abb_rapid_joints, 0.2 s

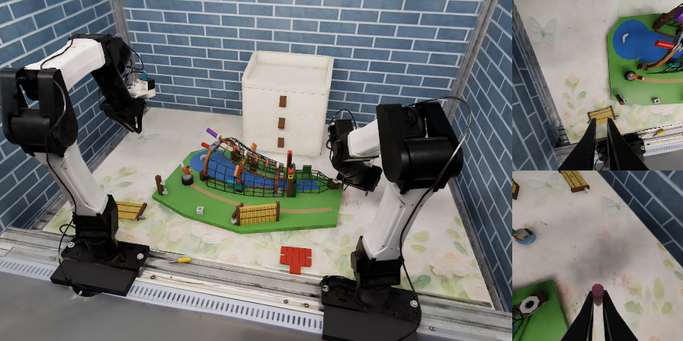R joints 18 84 40 -19 36 37, 321 -309 81, 52 -46 -72, -52 -84 16, 12. L joints 7 79 77 -74 6 22, 272 326 209, 24 -7 -97, -27 -96 1, 16. Camera -467 -153 704, 77 15 -62, 20 -98 0
T_ROB_R: MoveAbsJ [18.0,84.1,40.5,-19.5,36.3,36.6], vmax, fine, tool0;
T_ROB_R: g_MoveTo 12.1;
T_ROB_L: MoveAbsJ [7.1,78.9,76.6,-74.1,6.0,22.3], vmax, fine, tool0;
T_ROB_L: g_MoveTo 15.5;

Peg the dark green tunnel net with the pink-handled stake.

T_ROB_R: MoveAbsJ [28.3,86.1,41.0,-0.2,48.3,54.2], vmax, fine, tool0;
T_ROB_R: g_MoveTo 0.0;
T_ROB_L: g_MoveTo 15.1;
